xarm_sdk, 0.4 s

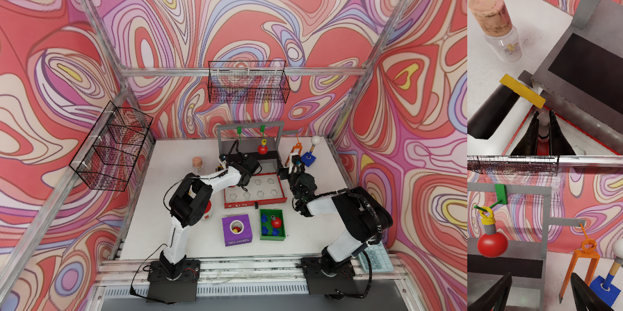R 415 -184 194, 99 14 5, 14 -99 4, 71. L 410 94 90, 63 37 -68, 57 -81 9, 13. Camera -140 69 891, 64 -1 -77, -2 -100 -1
right.set_servo_cartesian([415.0, -184.4, 194.4, 41.2, -86.3, 146.8])
right.set_gripper_position(629)
left.set_servo_cartesian([410.0, 93.7, 90.1, 172.3, -46.3, 40.8])
left.set_gripper_position(117)

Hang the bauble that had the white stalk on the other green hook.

right.set_servo_cartesian([415.0, -184.5, 194.5, 42.5, -86.3, 145.5])
right.set_gripper_position(638)
left.set_servo_cartesian([399.6, 87.6, 115.4, 171.8, -46.7, 41.2])
left.set_gripper_position(100)
